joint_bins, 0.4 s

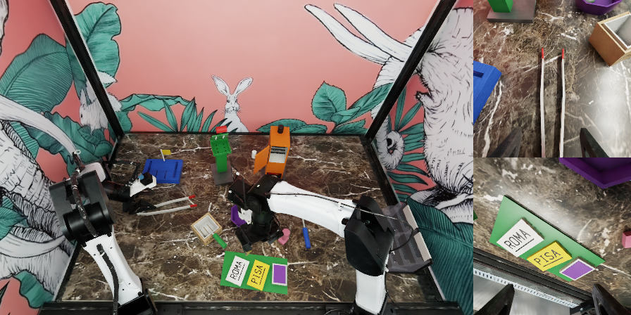R joints 52 112 89 -74 -11 25, 177 -12 102, -22 2 -98, 44 -89 -12, 80. L joints 28 120 81 -65 46 107, 353 352 70, 17 -71 -68, -97 -26 3, 59. Camera -129 65 887, 64 -1 -77, 0 -100 2

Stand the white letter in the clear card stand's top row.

149 135 137 133 143 97 235 128 128 128 128 128 128 162
